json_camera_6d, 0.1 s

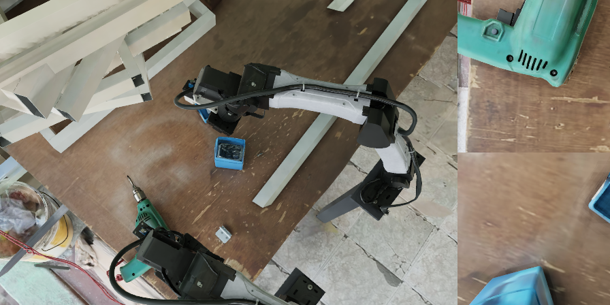R -28 -73 1040, -33 25 91, 43 -82 38, 5. L -117 226 910, -32 10 94, 58 -76 28, 44. Camera 1135, 0 -27 -96
{"right": {"position": [-0.028, -0.073, 1.040], "rotation": [-0.841, -0.516, -0.163, 0.431, -0.821, 0.375], "gripper": 0.005}, "left": {"position": [-0.117, 0.226, 0.910], "rotation": [-0.745, -0.640, -0.187, 0.585, -0.762, 0.278], "gripper": 0.044}}

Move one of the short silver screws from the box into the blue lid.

{"right": {"position": [-0.042, -0.102, 1.072], "rotation": [-0.754, -0.650, -0.088, 0.588, -0.729, 0.350], "gripper": 0.003}, "left": {"position": [-0.118, 0.226, 0.910], "rotation": [-0.746, -0.640, -0.186, 0.585, -0.762, 0.278], "gripper": 0.044}}
